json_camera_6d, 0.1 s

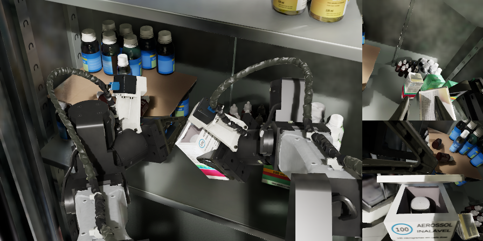R 51 49 805, -65 6 76, 45 -78 44, 50. L -14 3 789, 67 -39 63, 69 3 -72, 35. Camera 709, 0 -79 -62
{"right": {"position": [0.051, 0.049, 0.805], "rotation": [-0.615, -0.625, -0.481, 0.447, -0.779, 0.441], "gripper": 0.050}, "left": {"position": [-0.014, 0.003, 0.789], "rotation": [-0.264, -0.919, -0.292, 0.692, 0.031, -0.722], "gripper": 0.035}}

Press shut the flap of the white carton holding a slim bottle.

{"right": {"position": [0.050, 0.050, 0.805], "rotation": [-0.616, -0.622, -0.483, 0.439, -0.781, 0.444], "gripper": 0.043}, "left": {"position": [-0.001, 0.024, 0.803], "rotation": [-0.298, -0.923, -0.242, 0.699, -0.038, -0.714], "gripper": 0.035}}
